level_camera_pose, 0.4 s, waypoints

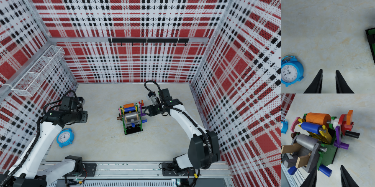R 48 704 436, -62 74 26, 73 43 53, 40. L -352 675 380, 1 86 50, 100 -1 0, 22. Camera 879, 0 76 65, 100 0 0
R512676359438574526573543553040 L412669345501586550600499500022

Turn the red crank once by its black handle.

R513677365429569515570571508041 L412669345501586550600500499022
